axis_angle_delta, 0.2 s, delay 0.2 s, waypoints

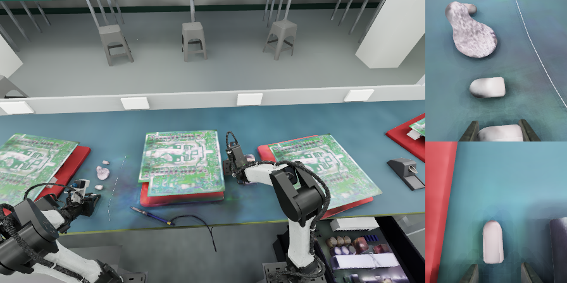R 457 -141 16, 64 8 -77, 7 -100 -5, 36. L 332 476 18, 80 -21 -57, -26 -97 0, 34. Camera -62 -18 830, 64 -4 -77, -6 -100 0

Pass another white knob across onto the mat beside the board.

right position: 1.4 0.6 0.4; rotation: 0.88 -0.32 0.36 2.1; gripper: 3.5
left position: 0.1 -0.3 -0.3; rotation: -0.37 0.64 -0.67 0.9; gripper: 0.0
